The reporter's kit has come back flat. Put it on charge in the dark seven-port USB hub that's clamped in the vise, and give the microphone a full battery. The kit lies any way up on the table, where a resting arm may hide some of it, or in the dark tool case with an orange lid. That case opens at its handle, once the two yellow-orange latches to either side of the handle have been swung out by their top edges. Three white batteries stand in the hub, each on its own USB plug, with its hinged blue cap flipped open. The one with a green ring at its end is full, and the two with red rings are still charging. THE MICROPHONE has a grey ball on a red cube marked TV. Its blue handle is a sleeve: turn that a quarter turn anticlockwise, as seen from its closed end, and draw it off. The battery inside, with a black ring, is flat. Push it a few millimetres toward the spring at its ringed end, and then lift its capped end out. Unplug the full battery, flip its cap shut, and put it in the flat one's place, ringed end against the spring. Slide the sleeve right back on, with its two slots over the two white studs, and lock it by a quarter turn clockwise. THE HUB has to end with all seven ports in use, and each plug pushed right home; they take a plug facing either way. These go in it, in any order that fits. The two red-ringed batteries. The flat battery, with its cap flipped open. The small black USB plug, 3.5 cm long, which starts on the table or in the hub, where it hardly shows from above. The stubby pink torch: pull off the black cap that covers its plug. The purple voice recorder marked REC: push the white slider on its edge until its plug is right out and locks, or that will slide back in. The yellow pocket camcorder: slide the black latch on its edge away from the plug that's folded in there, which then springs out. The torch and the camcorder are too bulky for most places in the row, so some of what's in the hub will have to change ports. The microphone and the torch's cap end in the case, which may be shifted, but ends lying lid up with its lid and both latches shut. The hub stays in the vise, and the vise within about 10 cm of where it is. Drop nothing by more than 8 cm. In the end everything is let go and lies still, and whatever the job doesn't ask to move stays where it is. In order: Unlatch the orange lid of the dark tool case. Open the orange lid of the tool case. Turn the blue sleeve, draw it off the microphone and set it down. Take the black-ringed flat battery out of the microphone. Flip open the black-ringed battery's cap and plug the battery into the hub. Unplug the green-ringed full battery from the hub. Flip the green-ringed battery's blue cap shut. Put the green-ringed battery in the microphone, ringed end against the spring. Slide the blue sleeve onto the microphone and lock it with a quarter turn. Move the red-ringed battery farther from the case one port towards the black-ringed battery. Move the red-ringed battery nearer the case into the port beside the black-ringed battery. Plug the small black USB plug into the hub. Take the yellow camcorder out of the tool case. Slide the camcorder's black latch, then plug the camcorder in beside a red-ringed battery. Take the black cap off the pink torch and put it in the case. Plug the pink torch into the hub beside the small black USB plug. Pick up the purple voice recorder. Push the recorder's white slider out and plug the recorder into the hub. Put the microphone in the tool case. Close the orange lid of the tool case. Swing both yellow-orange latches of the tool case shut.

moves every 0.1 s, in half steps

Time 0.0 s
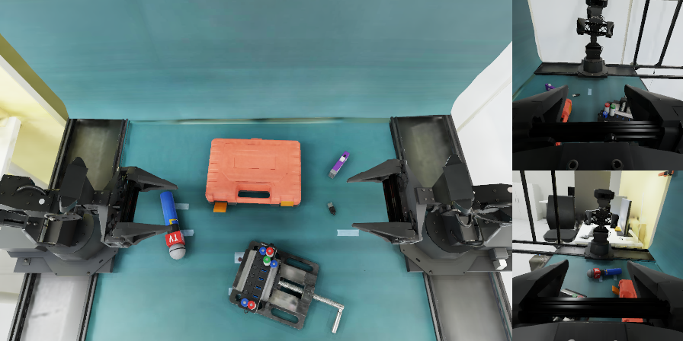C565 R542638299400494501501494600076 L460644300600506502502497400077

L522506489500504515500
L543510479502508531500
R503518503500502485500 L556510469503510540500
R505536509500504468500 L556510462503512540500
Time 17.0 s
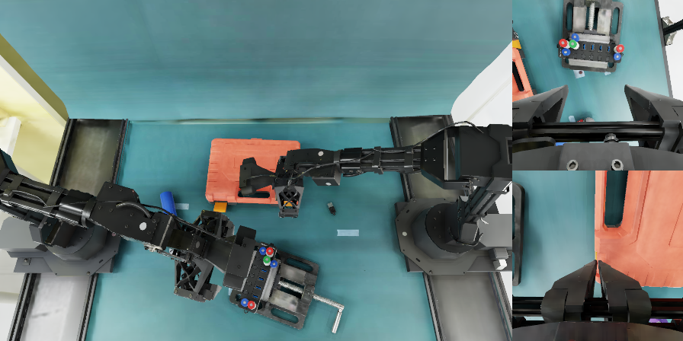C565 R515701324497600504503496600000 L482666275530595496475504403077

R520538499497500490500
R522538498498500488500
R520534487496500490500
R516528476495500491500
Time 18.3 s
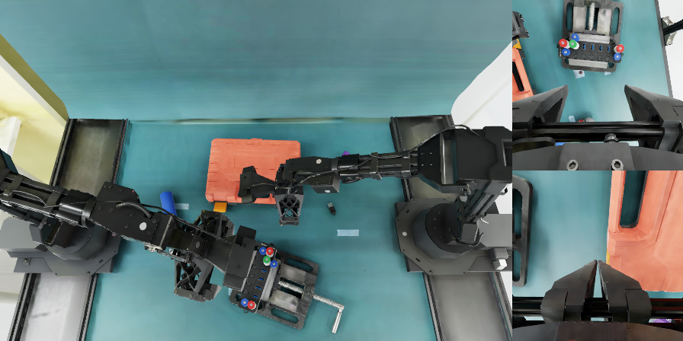C565 R516704320498600502503498600000 L482666275530595496475504403077

R512518498
R510516497
R510512496
R508500480500502496500
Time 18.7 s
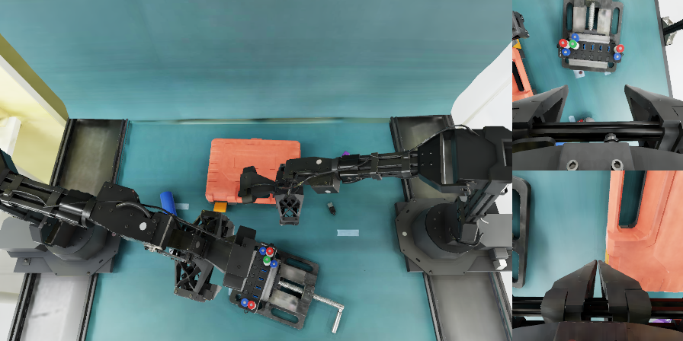C565 R516704320498600503503497600000 L482666275530595496475504403077

R505486465501502498500
R504462480
R504444501
R502458512
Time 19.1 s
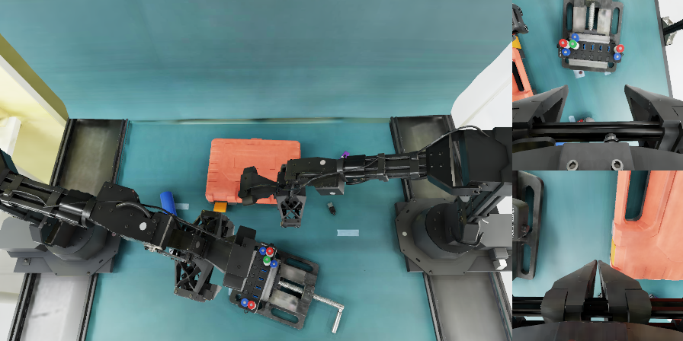C565 R517698318499600503503497600000 L482666275530595496475504403077

R501480509
R501496503
hold
hold
R500510504
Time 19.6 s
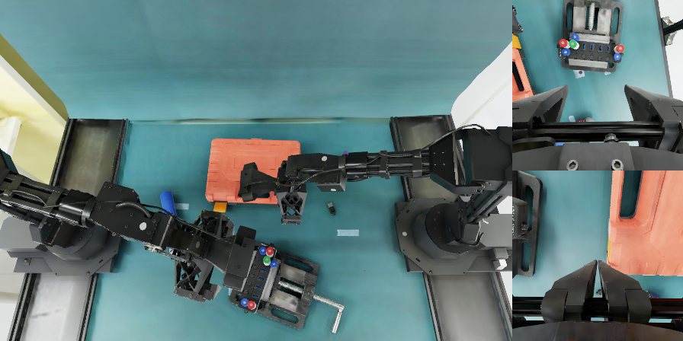C565 R517697319499600503504497600000 L482666275530595496475504403077

R501522509
R502534512
R506544513
R511546515499500493500
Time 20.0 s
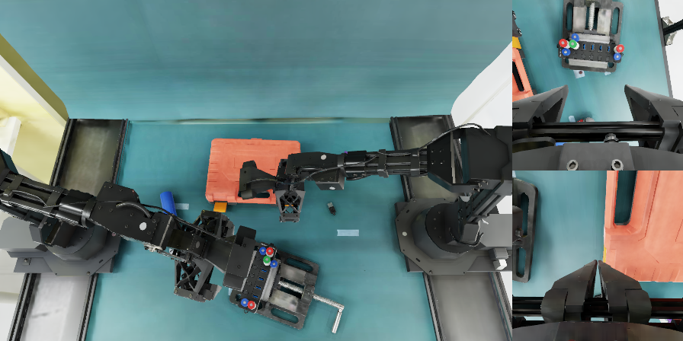C565 R515699321496600504503496600000 L482666275530595496475504403077

R513544512499500493500
R514540508499500493500
R515540506499500493500
R519540501497500490500
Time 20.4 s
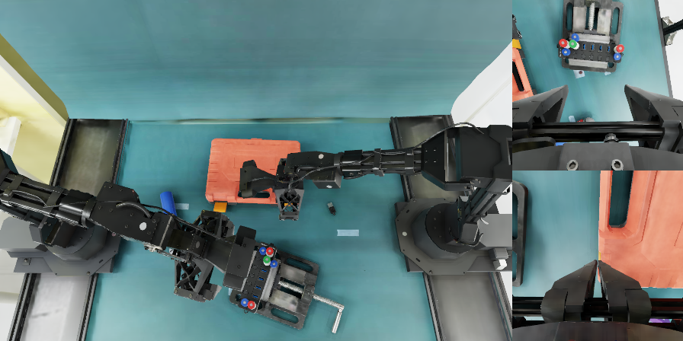C565 R516702323496600504503496600000 L482666275530595496475504403077

R522538498498500488500
R520534487496500490500
R517532474496500490500
R513528467495498491500
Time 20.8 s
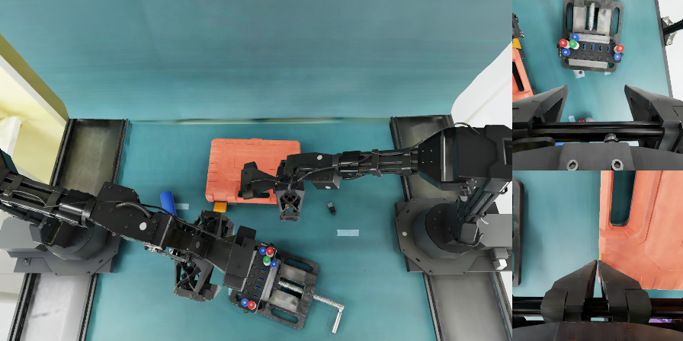C565 R516704322498600503503497600000 L482666275530595496475504403077

R512528460495498491500
R511524461496498494500
R512526470497498492500
R511524478498500495500
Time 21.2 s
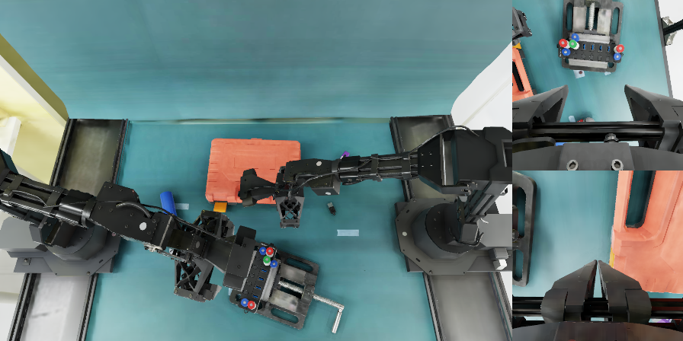C565 R516704318499600502502498600000 L482666275530595496475504403077

R509522484
R511520489500500496500
R511522494502502494500
R512520496
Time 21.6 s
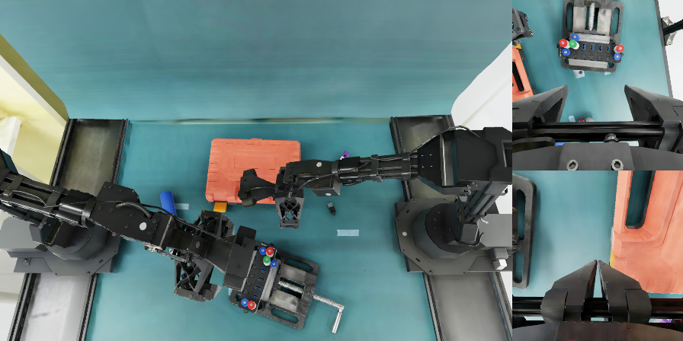C565 R516705318498600503503498600000 L482666275530595496475504403077

R511518500
R512518498
R510516497
R508498486501500496500
R505480476
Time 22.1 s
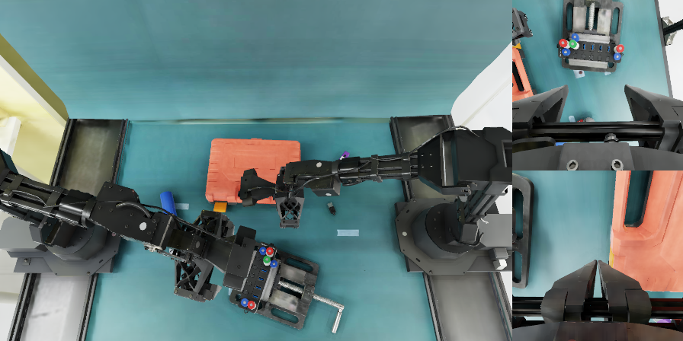C565 R517704318499600503504497600000 L482666275530595496475504403077

R504460491
R501440507
R499458513
R499480508
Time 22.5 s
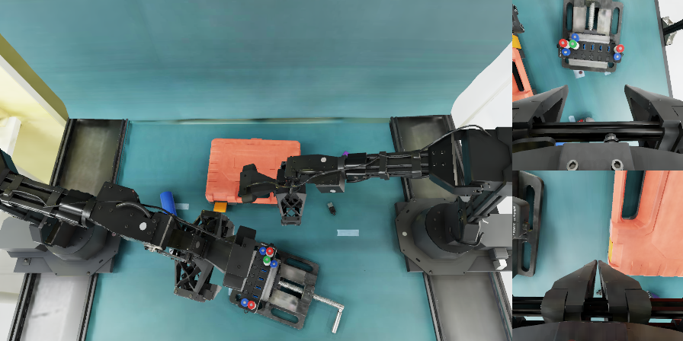C565 R517697318500600503503497600000 L482666275530595496475504403077

R501496503
hold
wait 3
R500514506
R501528513
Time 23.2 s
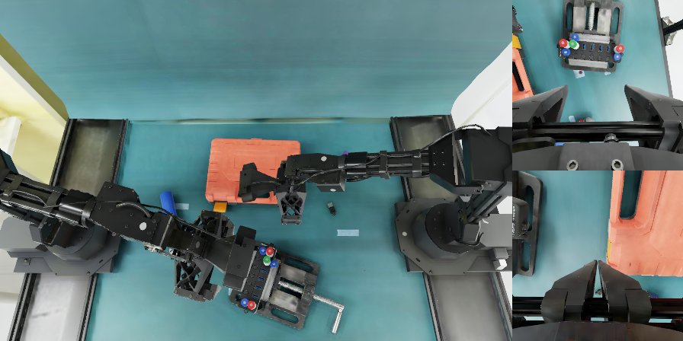C565 R516696319499600504503496600000 L482666275530595496475504403077

R501540518
R508552518
R510550517
R512542513
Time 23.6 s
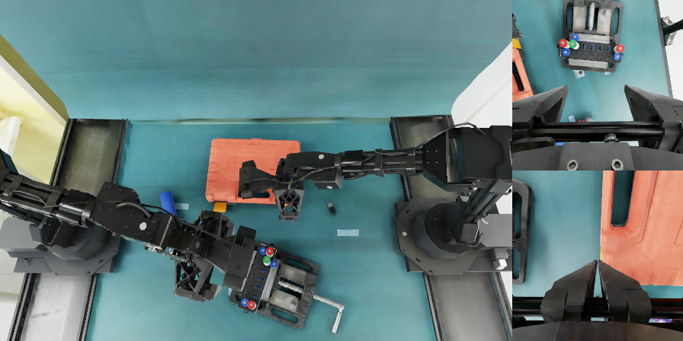C565 R515700322497600504503496600000 L482666275530595496475504403077

R513540510498502495500
R516540509497502492500
R520538504497502490500
R520538497496500490500
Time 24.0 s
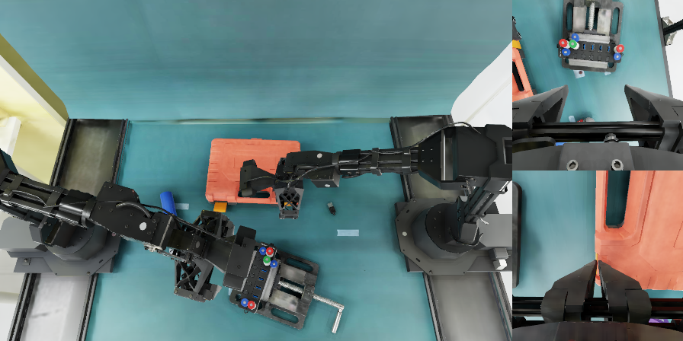C565 R516703324497600504503496600000 L482666275530595496475504403077

R519534484496500490500
R518534473496500490500
R517536464493498491500
R516534455493498491500
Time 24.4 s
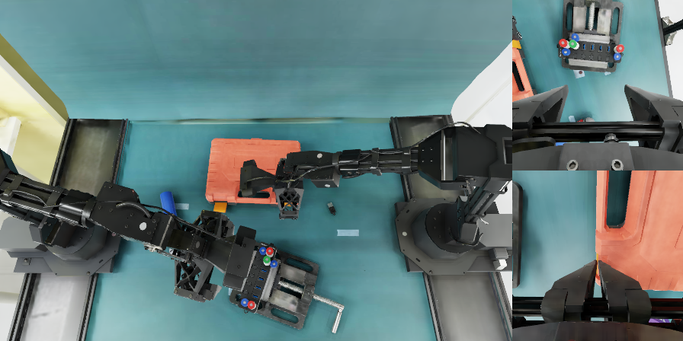C565 R516704323498600503503497600000 L482666275530595496475504403077

R514534454495498491500
R510526465497498492500
R510522480499500493500
R512522487
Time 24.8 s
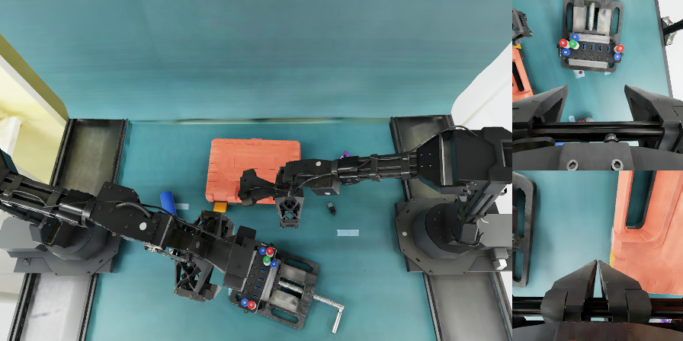C565 R516705318499600502502499600000 L482666275530595496475504403077

R511520494500502496500
R510518497
R512518503501502496500
R512516507
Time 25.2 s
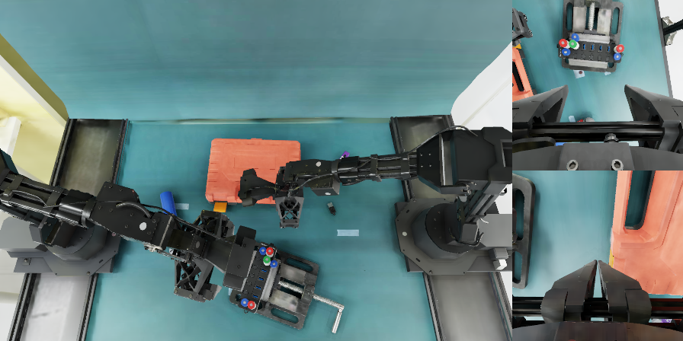C565 R516705319498600502502498600000 L482666275530595496475504403077

R511516504
R508514501
R507496488
R506478474501502496500
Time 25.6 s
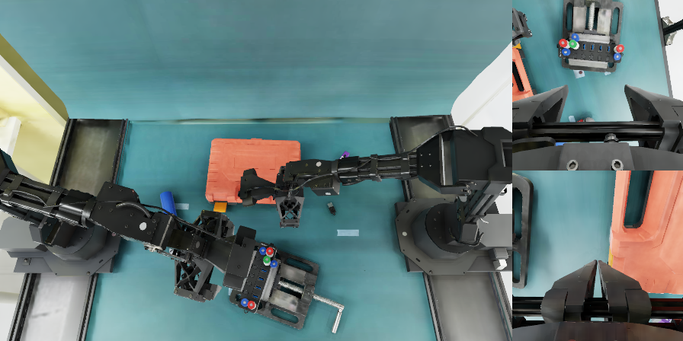C565 R517705319499600503503497600000 L482666275530595496475504403077

R504456489
R500438506
R500456511
R499480508
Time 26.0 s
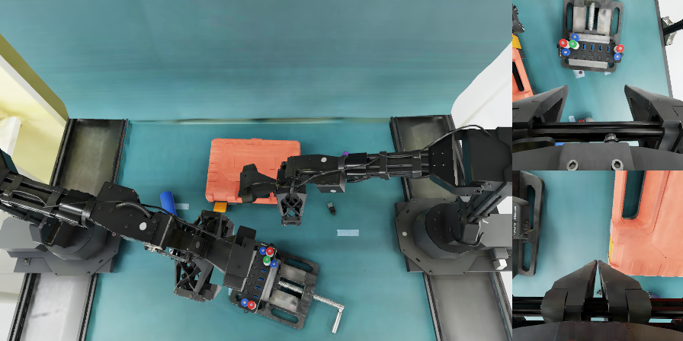C565 R517697318500600503503497600000 L482666275530595496475504403077

R500496504
hold
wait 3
R499512508
R501524513
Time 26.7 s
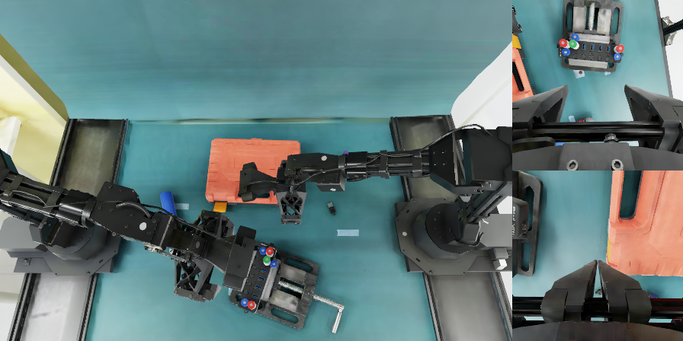C565 R516696319499600503503497600000 L482666275530595496475504403077

R501534518
R506544517
R512546513
R513542510498500495500
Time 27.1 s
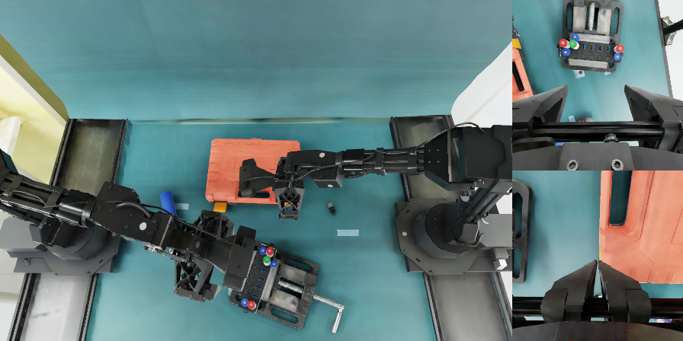C565 R515699323496600504503496600000 L482666275530595496475504403077

R514540508499500493500
R516540504497500492500
R518540499497500490500
R521538496497500490500
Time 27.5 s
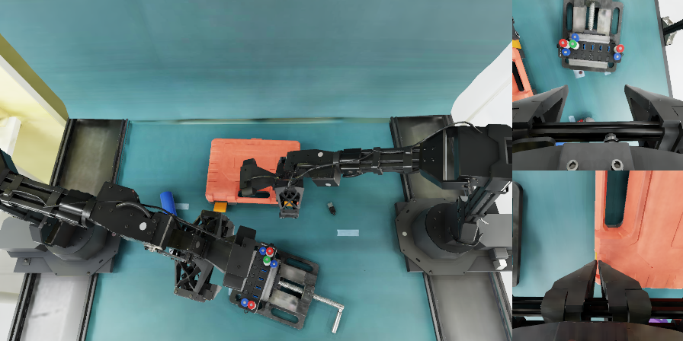C565 R516702324497600504503496600000 L482666275530595496475504403077

R518534481496500490500
R515530469495498491500
R513528458493498491500
R513530447493496491500
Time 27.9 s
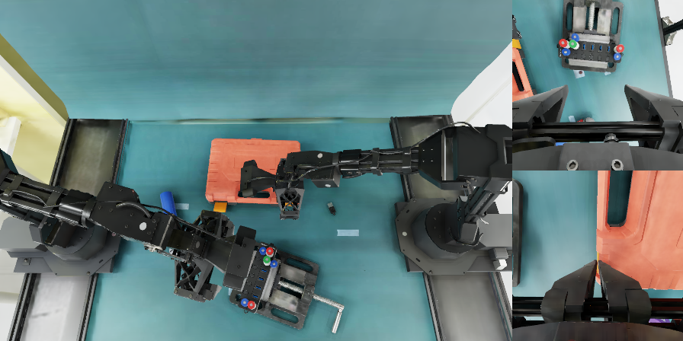C565 R516703322498600502503498600000 L482666275530595496475504403077

R510528448495496491500
R511524461497498492500
R512524477499500493500
R512522486
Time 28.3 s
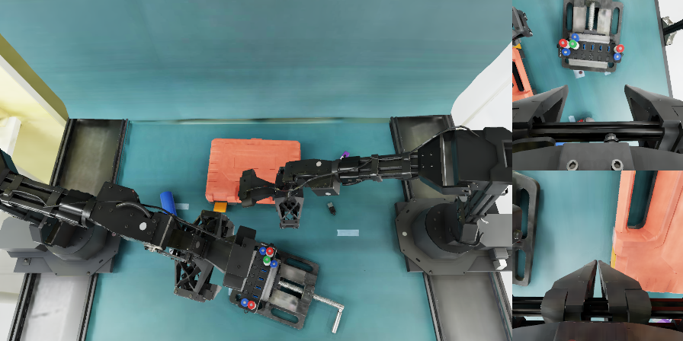C565 R516704318498600501502499600000 L482666275530595496475504403077

R512520492500500496500
R512520496501502496500
R513518501
R511516504502502494500
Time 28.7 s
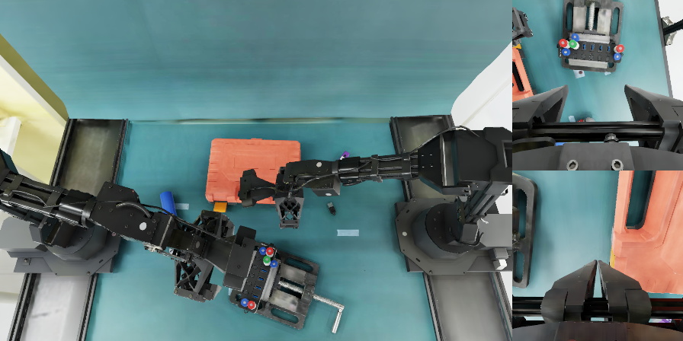C565 R516704318498600503502498600000 L482666275530595496475504403077

R512514503
R509514499
R509498489
R507486477499502497500
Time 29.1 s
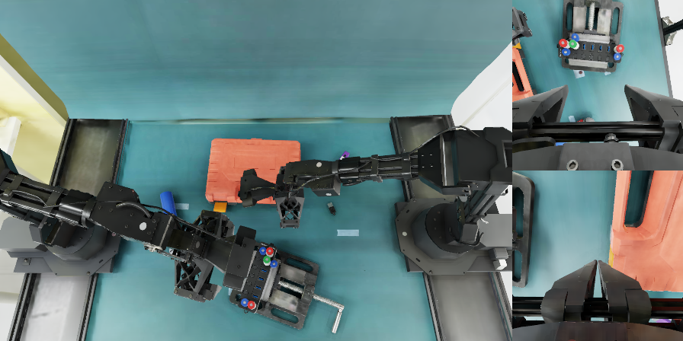C565 R517704319499600503503497600000 L482666275530595496475504403077

R503464493
R500442506
R500456506
R500480504
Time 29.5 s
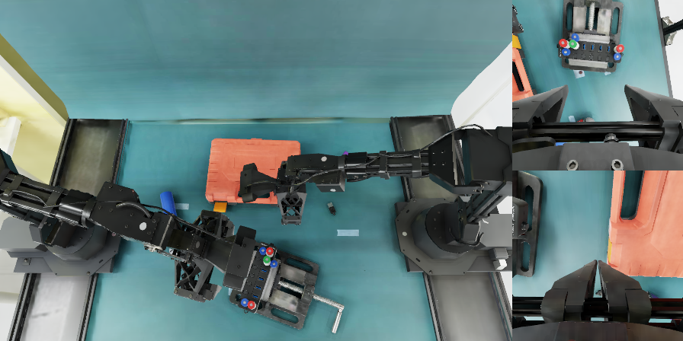C565 R517697319499600503503497600000 L482666275530595496475504403077

hold
hold
hold
R500512504
R500522511
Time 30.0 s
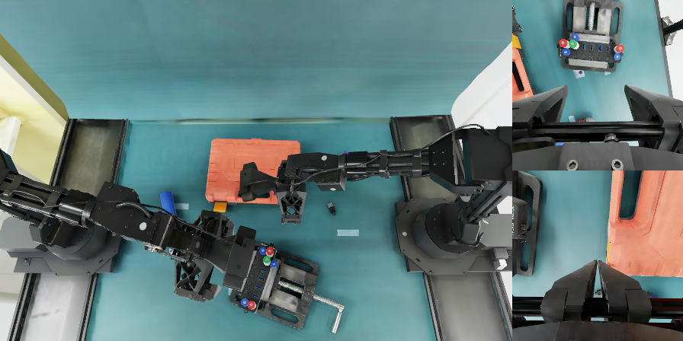C565 R516697319498600503503497600000 L482666275530595496475504403077

R502532516
R507540516
R510540508498502495500
R514538508499502493500
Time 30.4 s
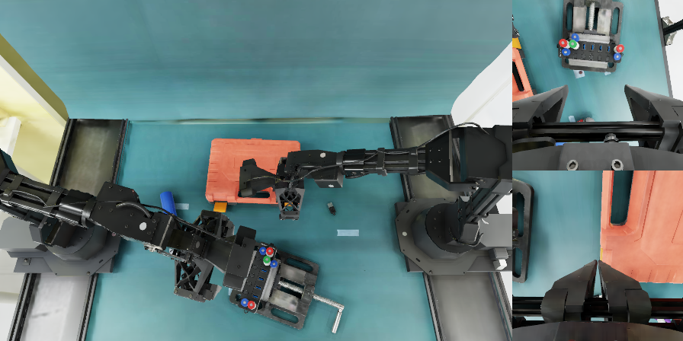C565 R515699322496600504503496600000 L482666275530595496475504403077

R513536505499500493500
R513532505499500493500
R515532506499500493500
R516536502499500491500
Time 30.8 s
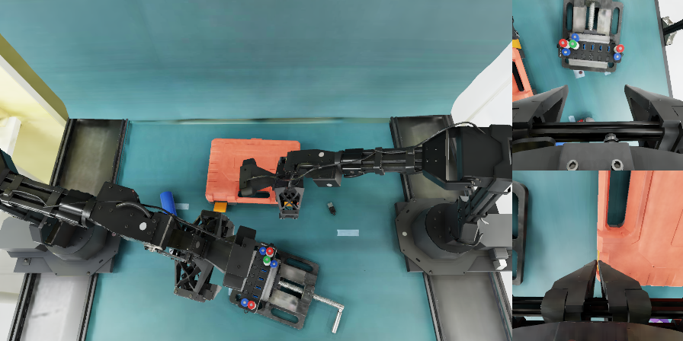C565 R515701323496600504503496600000 L482666275530595496475504403077

R516534502499502493500
R518534499497500490500
R520534497497500490500
R519530497497500490500
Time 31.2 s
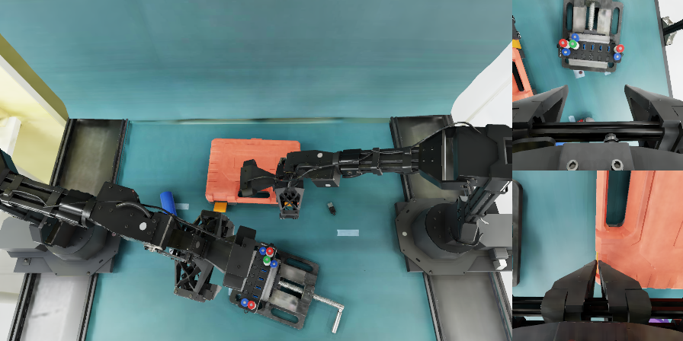C565 R516703324498600504503497600000 L482666275530595496475504403077

R517526496499500493500
R514524497499500493500
R514522497499500493500
R515522495499500493500
R514522497499500493500
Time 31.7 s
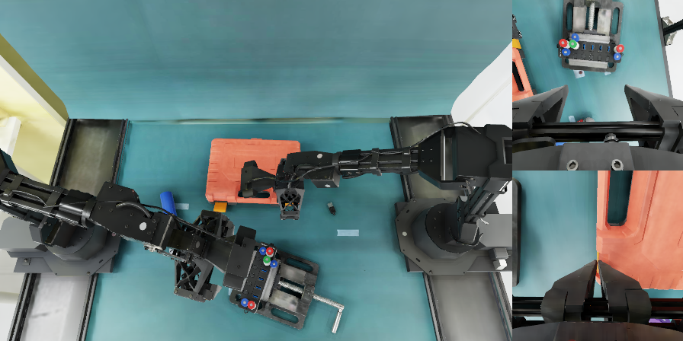C565 R517704323499600503503497600000 L482666275530595496475504403077

R512518498
R508512501
R506510502
R506510500
R506510500
R506510500
R507510494
R506510490
R507512488
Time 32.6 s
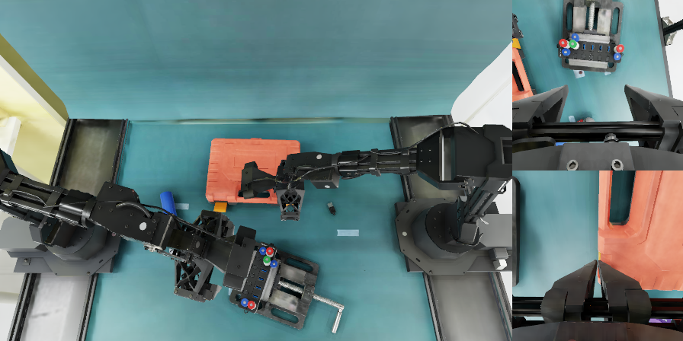C565 R517704323499600503503497600000 L482666275530595496475504403077

R506510491
R506510491
R506510491
R504508491
R506510491
R504508491
R506510491
R506510491
R506510491
R506510491
R506508491
R506510491
R505510487
R506510481
R506510481
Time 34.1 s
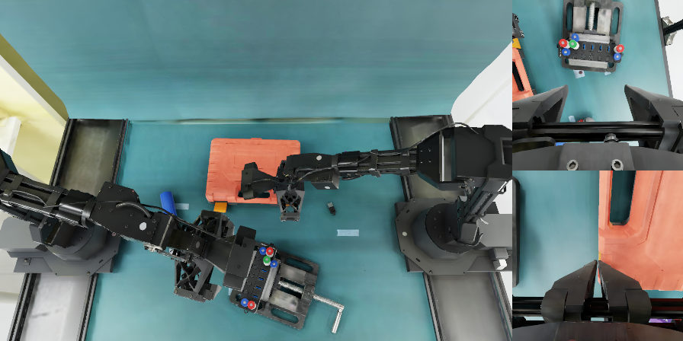C565 R517705323499600503503497600000 L482666275530595496475504403077

R506510485
R505510487
R506508491
R506508491
R506508491
R506508491
R506508491
R505508493
R505508493
R505508493
R507508494
R506510490
R505510487
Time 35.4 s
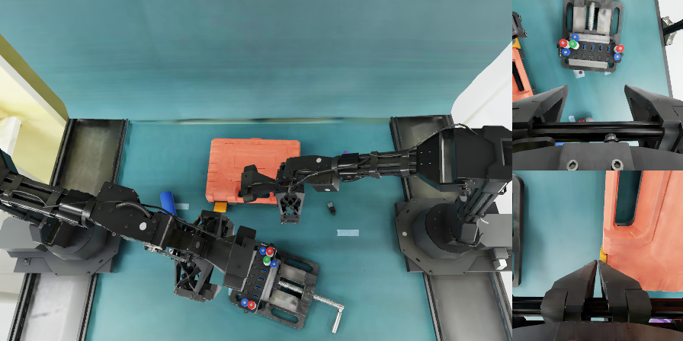C565 R517705321500600503503497600000 L482666275530595496475504403077

R504510484
R505512483
R506514485
R506512485
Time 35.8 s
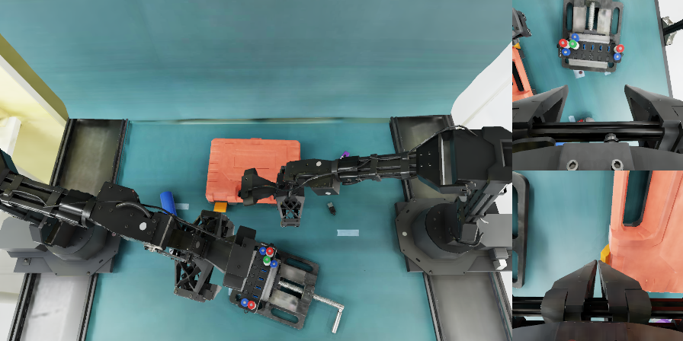C565 R517706319500600503503497600000 L482666275530595496475504403077

R505512487
R505512487
R504508491
R501506492
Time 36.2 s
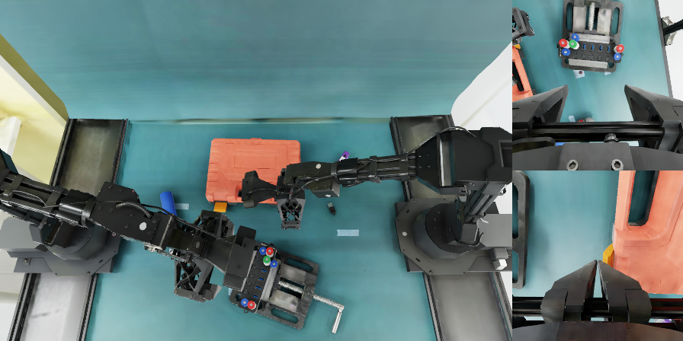C565 R518707318500600503503497600000 L482666275530595496475504403077

R500504494
R503502493
R499492491
R497480490
R496464490
R489450491
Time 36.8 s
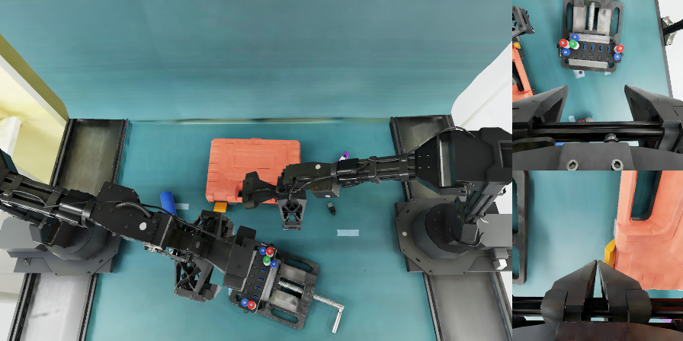C565 R519706318504600502503498600000 L482666275530595496475504403077

R485436500
R484428508500500506500
R484444508501500507500
R486464507501500507500
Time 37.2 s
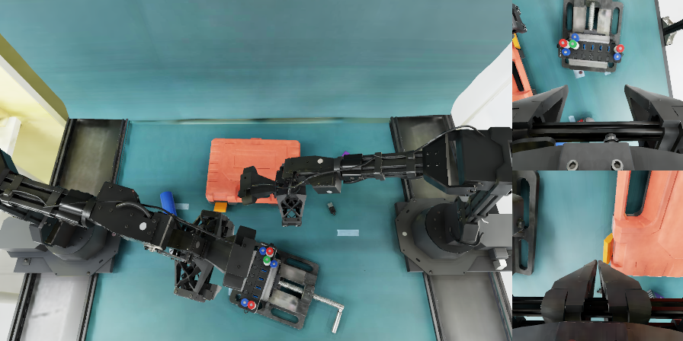C565 R518699318504600502503498600000 L482666275530595496475504403077

R488474504501500507500
R490476504501500507500
R490478504501500507500
R490478503500500506500
